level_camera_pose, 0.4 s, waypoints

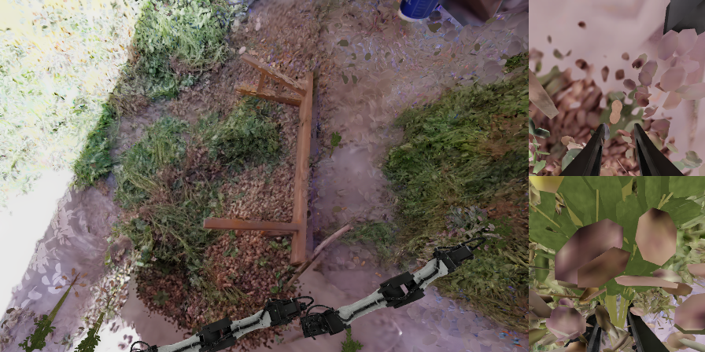R 851 1319 257, 60 75 28, 42 0 -91, 28. L 108 1496 26, 31 95 7, 24 -1 -97, 38. Camera 1520, 0 89 45, 100 0 0
R713830314560575528542500409028 L527874256531595507524499403038

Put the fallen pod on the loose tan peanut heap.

R723823316570563532542500409000 L527873257532594508525500403038
